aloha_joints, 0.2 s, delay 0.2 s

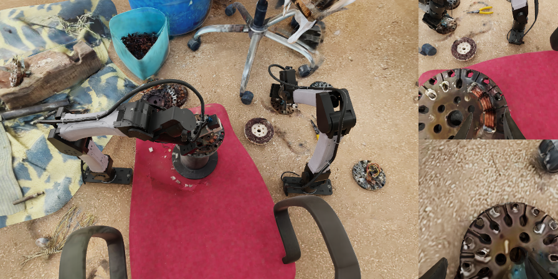R joints 15 110 62 -3 16 15, 463 -339 52, 66 -9 -75, -10 -99 3, 75. L joints -90 94 111 -64 -12 -9, 36 3 345, 22 -66 -72, -96 -26 -5, 29. Camera -294 -22 1043, 43 2 -90, 5 -100 0
[-1.573, 1.647, 1.930, -1.117, -0.207, -0.157, 0.32, 0.265, 1.926, 1.077, -0.045, 0.272, 0.266, 0.82]

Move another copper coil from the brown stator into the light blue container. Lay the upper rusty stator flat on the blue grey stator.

[-1.583, 1.654, 1.940, -1.121, -0.222, -0.168, 0.31, 0.265, 1.926, 1.077, -0.044, 0.272, 0.266, 0.82]
